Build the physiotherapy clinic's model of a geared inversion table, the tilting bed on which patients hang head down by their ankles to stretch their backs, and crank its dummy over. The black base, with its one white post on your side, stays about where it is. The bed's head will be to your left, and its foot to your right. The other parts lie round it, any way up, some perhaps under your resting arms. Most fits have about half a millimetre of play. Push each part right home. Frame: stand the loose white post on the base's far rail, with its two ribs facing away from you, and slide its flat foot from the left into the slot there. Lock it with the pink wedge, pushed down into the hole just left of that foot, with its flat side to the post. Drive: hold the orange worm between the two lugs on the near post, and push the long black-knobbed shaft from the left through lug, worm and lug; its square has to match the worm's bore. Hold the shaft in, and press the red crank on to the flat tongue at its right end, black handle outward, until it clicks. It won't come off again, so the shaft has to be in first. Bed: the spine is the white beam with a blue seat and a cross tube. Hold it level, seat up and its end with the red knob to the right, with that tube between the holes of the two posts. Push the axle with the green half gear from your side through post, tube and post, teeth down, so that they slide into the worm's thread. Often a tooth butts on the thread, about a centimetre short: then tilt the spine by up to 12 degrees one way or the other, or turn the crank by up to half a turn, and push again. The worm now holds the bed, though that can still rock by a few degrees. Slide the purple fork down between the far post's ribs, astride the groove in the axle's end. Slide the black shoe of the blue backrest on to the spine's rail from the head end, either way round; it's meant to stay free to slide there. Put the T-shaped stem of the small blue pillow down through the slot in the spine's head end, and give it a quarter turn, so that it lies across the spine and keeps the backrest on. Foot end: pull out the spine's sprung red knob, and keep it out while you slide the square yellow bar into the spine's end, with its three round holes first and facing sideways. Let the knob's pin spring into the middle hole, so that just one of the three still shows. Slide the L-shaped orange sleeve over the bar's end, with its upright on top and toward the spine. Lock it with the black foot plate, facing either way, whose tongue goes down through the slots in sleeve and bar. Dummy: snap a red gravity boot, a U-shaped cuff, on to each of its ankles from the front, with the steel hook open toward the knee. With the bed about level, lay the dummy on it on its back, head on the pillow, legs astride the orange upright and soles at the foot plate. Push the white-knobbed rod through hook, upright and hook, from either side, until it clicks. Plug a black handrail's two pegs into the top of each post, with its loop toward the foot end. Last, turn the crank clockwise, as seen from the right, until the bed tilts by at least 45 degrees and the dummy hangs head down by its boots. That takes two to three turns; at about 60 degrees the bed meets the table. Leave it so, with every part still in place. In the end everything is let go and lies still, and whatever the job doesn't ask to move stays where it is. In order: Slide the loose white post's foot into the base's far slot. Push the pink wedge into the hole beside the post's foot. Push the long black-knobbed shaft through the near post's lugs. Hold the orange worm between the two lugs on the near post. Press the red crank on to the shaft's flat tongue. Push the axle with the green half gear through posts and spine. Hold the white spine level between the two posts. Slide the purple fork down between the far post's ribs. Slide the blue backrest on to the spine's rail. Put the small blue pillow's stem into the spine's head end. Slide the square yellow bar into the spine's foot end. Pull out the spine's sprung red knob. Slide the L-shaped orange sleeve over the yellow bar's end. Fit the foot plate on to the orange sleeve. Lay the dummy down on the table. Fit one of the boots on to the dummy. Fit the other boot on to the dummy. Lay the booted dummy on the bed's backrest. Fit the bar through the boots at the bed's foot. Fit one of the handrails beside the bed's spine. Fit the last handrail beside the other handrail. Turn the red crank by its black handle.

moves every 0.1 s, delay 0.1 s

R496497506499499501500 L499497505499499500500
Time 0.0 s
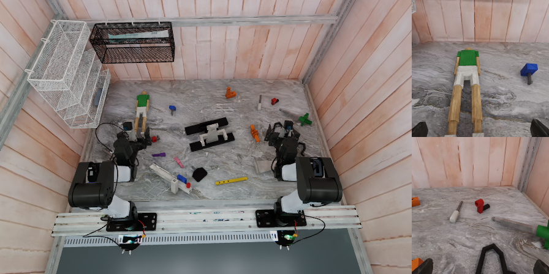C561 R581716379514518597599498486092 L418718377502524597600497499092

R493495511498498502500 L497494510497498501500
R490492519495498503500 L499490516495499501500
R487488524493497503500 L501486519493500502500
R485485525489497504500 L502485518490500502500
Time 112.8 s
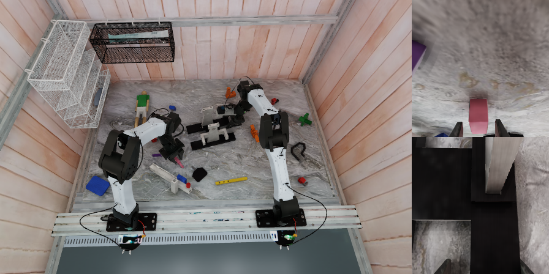C561 R520742399443581487475498597058 L464740345523594474577499564028

L501504499
L501504499
L501504499
L501504499
L501504499
L501504499
L501503499
L500502499
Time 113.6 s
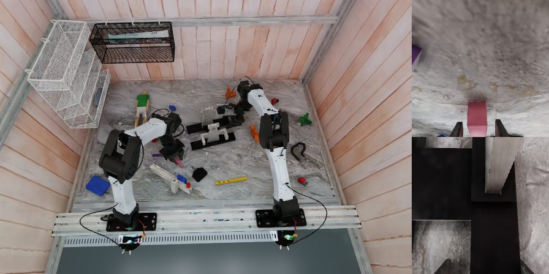C561 R520742399443581487474498597058 L464741345523594474577499563028

hold
hold
L500500500500500500472
L500500500500500500472
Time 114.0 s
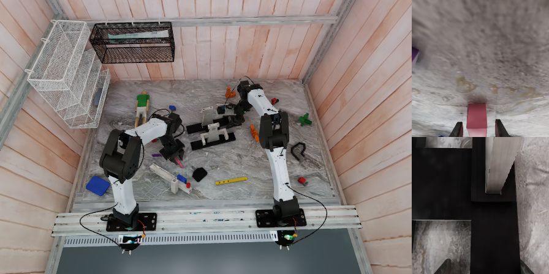C561 R520742399443581487474498597058 L464741345523594473577499563021

L500500500500500500488
L500500500500500500488
L500500499500500500488
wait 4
R506493503502500500500 L497489501
R511486505505499500500 L495477504501501500490
R516480508507499500500 L494466507502502500490
R519473509509499500500 L493456511505504500490
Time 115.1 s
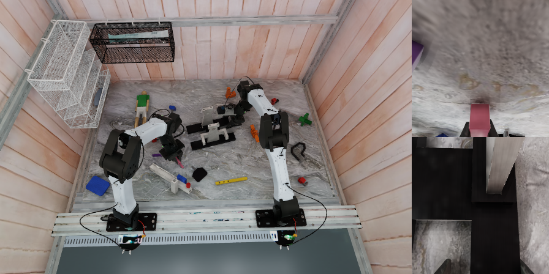C561 R520742399442581487474497596058 L464740345523593472577500563013

R518473509508500500500 L503462523514511493490
R516474508507501499500 L511471533521517487490
R514474508507501499500 L514482536525522485490
R512474508507501499500 L516487539527525484490
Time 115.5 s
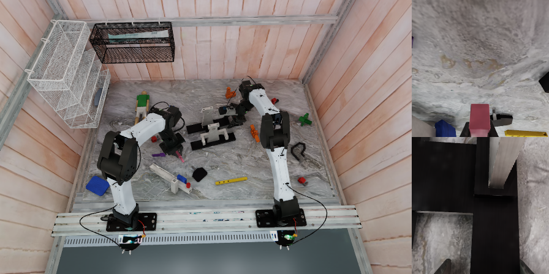C561 R522742399442580487472495596058 L466733350525594479583490555013

R511474507506502499500 L517483541530527483490
R511474507506502499500 L518480541532527482490
R511474507506501499500 L517475539533527482490
R511475507506501499500 L518471539535527481490
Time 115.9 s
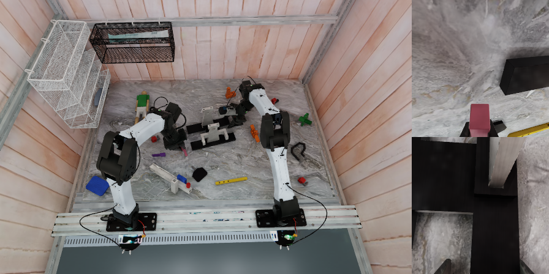C561 R522742399442580487472495596058 L470733358535593493590468529013

R511474508507502499500 L517466538536528481490
R511474508506502499500 L517464538537528481490
R511475507506501499500 L517463536538528481490
R511474507506502499500 L516462534539527481490
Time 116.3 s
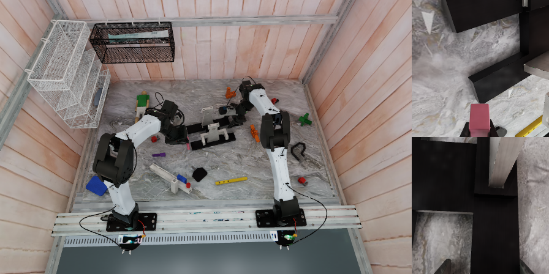C561 R522742399442580487472495596058 L474729366549587505587451497013

R511474508506502499500 L516461532540527482490
R511475507506502499500 L515459532541526482490
R511475507506502499500 L515463533542526482490
R511474508506502499500 L514467532542526483490
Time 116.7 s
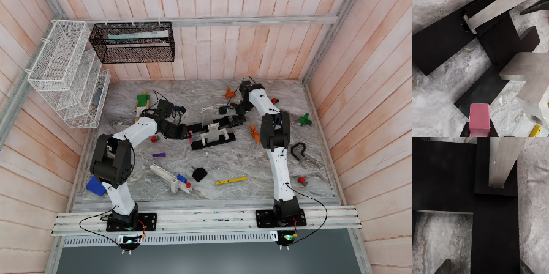C561 R522742399442580487472495596058 L477726372563576515575445463013

R511474507506502499500 L514469532543525484490
R511475507506502499500 L514471532544525485490
R511474507506502499500 L514477532544524486490
R511475507506502499500 L512483532544523487490
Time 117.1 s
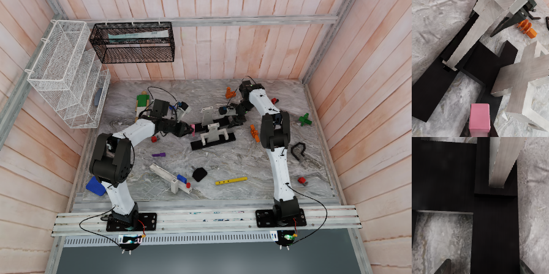C561 R522742399442580487472495596058 L480722378576561522557453432013

R511475507506502499500 L512483534545521488490
R511475507506502499500 L512481536546520489490
R511475507506502499500 L511482533543518490490
R511475508506502499500 L510484530540516491490
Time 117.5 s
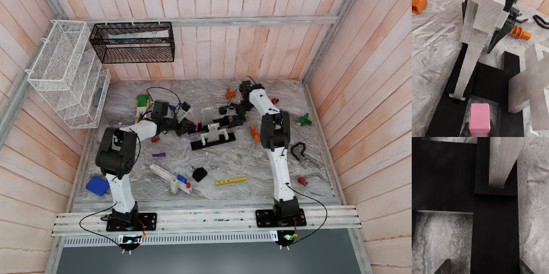C561 R522742399442580487472495596058 L484725385585547523539473412013

R511475507506502499500 L508482528536513492490
R511475507506502499500 L507482526533510493490
R511475507506502499500 L504483517523507495490
R511475508506502499500 L502486510513504497490
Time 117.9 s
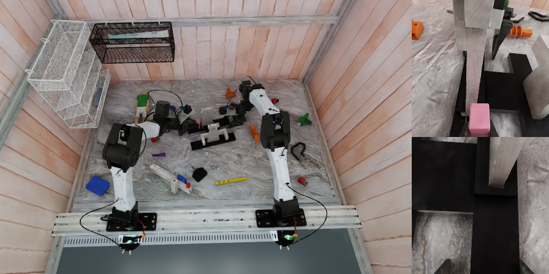C561 R522742399442580487472495596058 L486728390589538524529492405013

R511475508506502499500 L501484507509503497490
R510475507505502499500 L500484507508502497490
R506475506505501501500 L500484507508502497490
R503475506505501501500 L500484507508502497490
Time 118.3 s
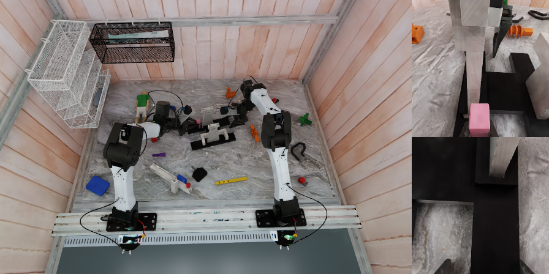C561 R524742400444582488472494596059 L486729390590537524528494404014

R503475506505501501500 L500484507508502497490
R503475506505501501500 L500484507508502497490
R502475506505501501500 L500485507508502498490
R502475506505501501500 L500486507507501498490
R502476505504501502500 L499489506505501499490
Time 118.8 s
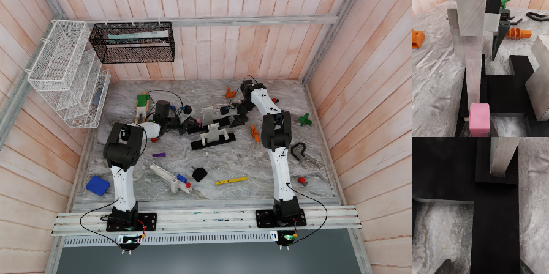C561 R525742400444582488471494596059 L487727391590535524526497404014

R501476505504501502500 L499492504504500499490
R501476505504501502500 L499492504503500499490
R501476505504501502500 L499493504
R501476505504502502500 L499494503
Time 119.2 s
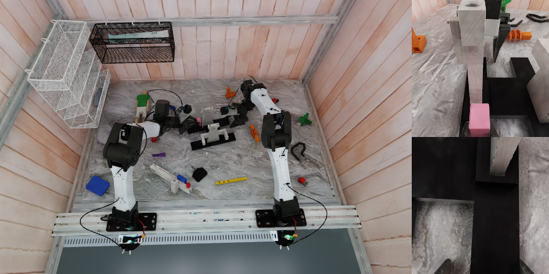C561 R525742400445582489471494596059 L487726391591534524526499403014

R501476505504502502500 L499494503
R500477505504501502500 L499494503
R497479505504501503500 L498494503
R494482504503500504500 L499494503
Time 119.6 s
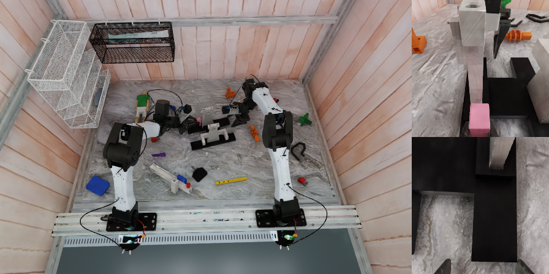C561 R527741400446583490472494596059 L487726391591534524526499403014

R493482504503500504500 L499494503
R493482504503500504500 L499495503
R493483504503501504500 L499495503
R492484504503501504500 L499495503
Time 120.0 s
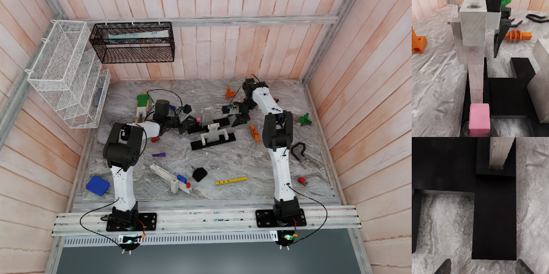C561 R527740400446584490472494596059 L487726391591534524526499403014

R492484504503501504500 L499495503
R492484504503501504500 L499495503
R492484504503501504500 L499495503
R492484504503501504500 L500496502
R492485504503500504500 L500497501
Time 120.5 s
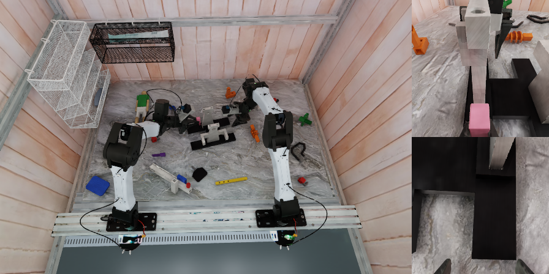C561 R527740400446584490472494596059 L486725392591534524526500403014

R493488504503500504500 L500498500
R493493503502500504500 L500498500
R493495502501500504500 L500498500
R494496502501500504500 L500498500
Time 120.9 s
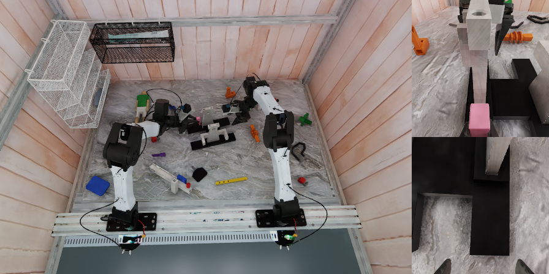C561 R527737401446584492472492596059 L486725392591534524526500403014

R494496502501500503500 L500498500
R494496502501500503500
R494496502501500503500
R494496502501500503500
R494496502501500503500
R494496502501500503500
R495497503
R496497503
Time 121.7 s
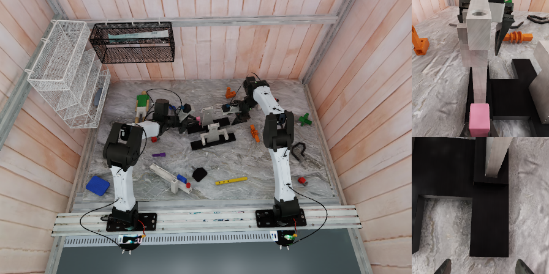C561 R526737401444583491472491596059 L486725392591534524526500403014

R497498503
R498498503
R498499503
R498499503 L503503500
R498499503 L506508500501501500490
R499499503 L507513501
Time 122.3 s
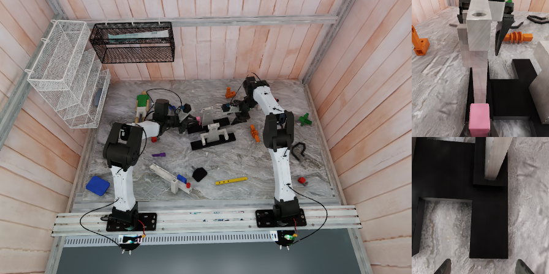C561 R526737401444582491472491596059 L487725392591533525526501403014

R499499503 L508519501
R499499503 L506521501
R499499503 L505521500
R499499503 L505519498497501502490
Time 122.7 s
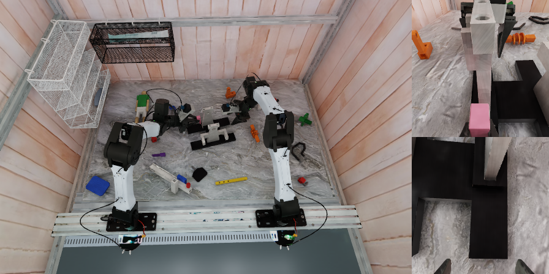C561 R526737401444582491473491596059 L487725393591532526526504403014

R499499503 L505516498497500502490
R499499503 L504516498497500502490
R499499503 L504518497497500502490
R499499503 L504518497497500502490
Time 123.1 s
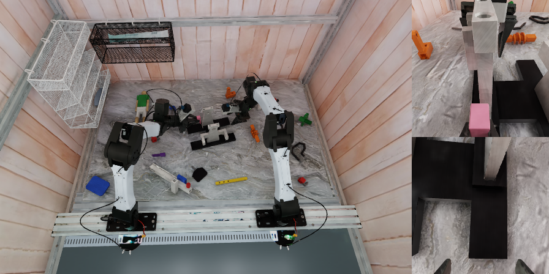C561 R526736401443582491473491596059 L487725394591532526526504403014

R499500502 L504518497497500502490
R499499502 L504518497497500502490
R499500502 L504518497497500502490
R499500502 L504516497497500502490
R499500502 L503513498497500501490
R499500502 L501507499
R499500502 L499503500
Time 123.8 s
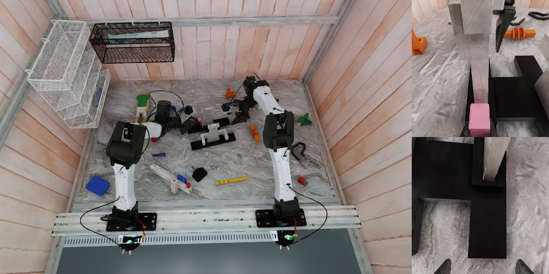C561 R526736401443582492473491596059 L488729393591533524525502403014

R499500502 L499503500
R499500502 L499503500
R499500502 L499503500
R499500502 L499503500
L499502500
L499503500
L499503500
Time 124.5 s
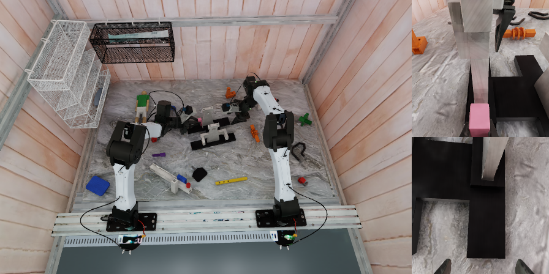C561 R526736401443582492473490596059 L488729393591533524525502403014

L499503500
L499502500
L500505500
L500506500
L500508500
L500509499
L500508499
L500508499
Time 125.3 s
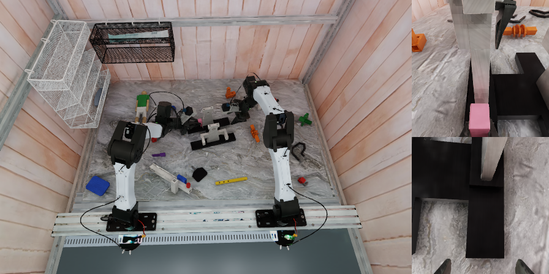C561 R526736402443582492473490596059 L488731393591533524525502403014

L500508499
L500508498
L500508497
L500508497497500501490
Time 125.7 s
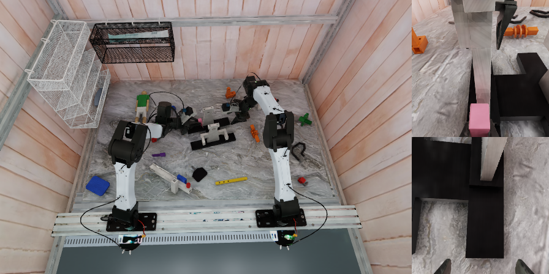C561 R526736402443582492473490596059 L488731394591532525525504403014

L500508497497500501490
L500508497497500501490
L500508497497500501490
L500508497497500501490
L500508497497500501490
L500508497497500501490
L500508497497500501490
L500508497497500501490
L499508497497500501490
L501503495498501501490
L503498494499502500490
L503498493
L503499493
L503499493498501501490
L503499492
L503500492497501501490
L503500491497501501490
L503500491497501502490
L503500491496501502490
L503501491496501502490
L502501491496501502490
L503500491496501502490
L503501491496501502490
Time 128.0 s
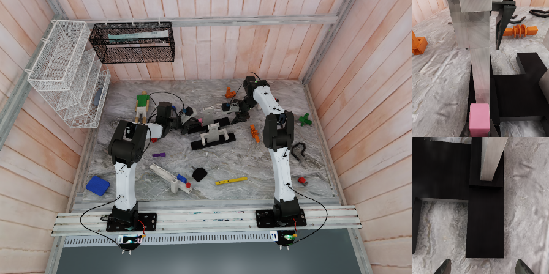C561 R526736402443582492473490596059 L489731394592532525524505403014

L500502494496500501490
L497503498496498501490
L498503498496498501490
L498503497496499501490
L498503497496499501490
L498503497496499501490
L498503497496499501490
L498503497496499501490
L498503498496499501490
L498503498496499501490
L498503498496499501490
L498502498497499501490
L498502498497499501490
L498502498497499501490
L498502498497499501490
L501503496498501500490
L503503494499503499490
L504503493498503499490
L504504492498504499490
L505504491498504499490
L505504490497504499490
L506504490497504499490
L506505489497505499490
L506505488496505499490
L507505488496505499490
L507505487496505499490
L507505486495506499490
L507506485495506498490
L508506485495506498490
L508506484495506498490
L508506484495506498490
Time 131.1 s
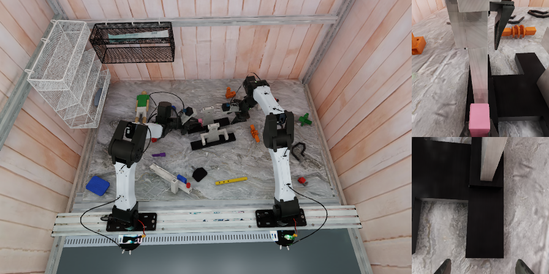C561 R526736402443582492473490596059 L489731393592532524524504403014

L508507484495506498490
L509507483495506498490
L505505490497504499490
L502503496499501500490
L500503499500500501490
L499503502500498502490
L499503502
L499503501
L500503500
L500504499498498502490
L500504499498498502490
L500504499
L500504500
L500504499
L500504499
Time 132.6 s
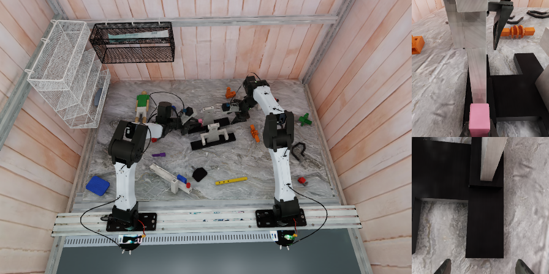C561 R526736402443582492473490596059 L489731393592532523524503403014

L500504499
L500504500
L500504499
L500504499
L500504499
L500504499
L500504499
L500504499
R497500499501501498500 L500502500500500500490
R494500498503501497500 L499500501
R499493494504504496500
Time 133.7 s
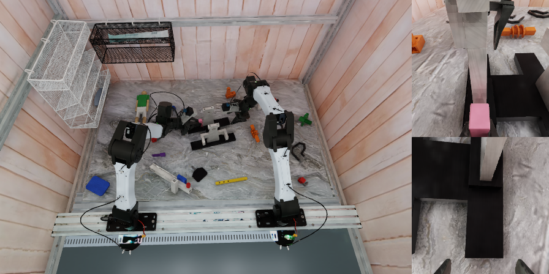C561 R526737402443582493473490596059 L489731393592533524524503403014

R502482491505505494500
R508464487506508494500
R512453486506511494500
R517450479503516495500
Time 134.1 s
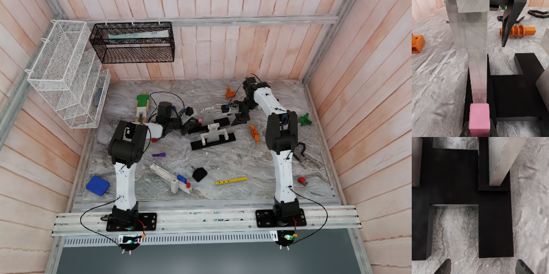C561 R526732397445584496478490597059 L489731393592533524524503403014

R521452477501519495500
R513457478497524497500
R501460481495528500500
R484479508493530505500
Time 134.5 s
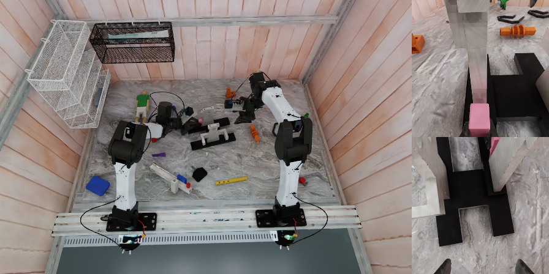C561 R529714389447584506495489599059 L489731393591533524524502403014

R471495532492530509500
R461515550493526510500
R458529558494522511500
R462538553494517510500
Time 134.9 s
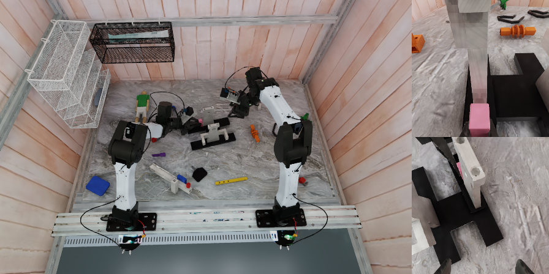C561 R522710396444581516522496598059 L489731393591533524524502403014

R464538549496513509500
R468531541499510508500
R470527536501508507500
R474523528501506506500
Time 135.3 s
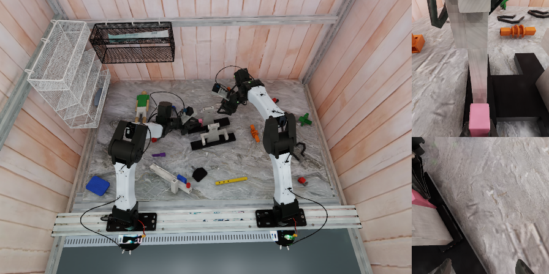C561 R512722409440578519534504594059 L489731393591533524524502403014

R477521525501504505500
R490517515500503502500
R501512507500502499500
R504508503
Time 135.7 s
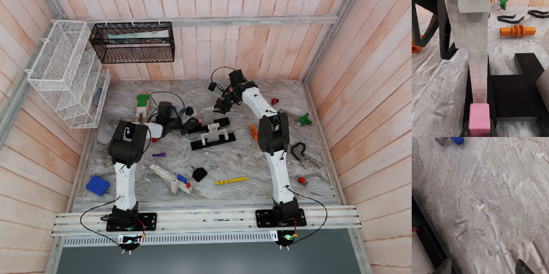C561 R507727415438576520538506592059 L489731393591533524524502403014

R504508503
R503507502
R502507502
R502508502
R502508502
R502507502
R502508502
R502508502
R502508502
R501508502
R501507502
R502507502
R502507502 L504501495499502499490
R502507502 L507501490498505498490
R502507502 L506502490497505498490
R502507502 L506502489497505498490
R502507502 L507502488497505498490
R501507502 L507502488496505498490
R501506502 L508502487496506498490
R501505502 L508503485496506498490
R501505502 L509503484495506498490
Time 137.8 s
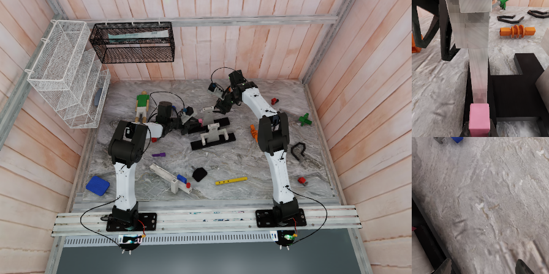C561 R508727415439576521538506592059 L489731393592533523524502403014

R501505501 L509503484495507497490
R500504501 L509503482495507497490
R500504501 L510504481494507497490
R501503502 L507502489497505498490
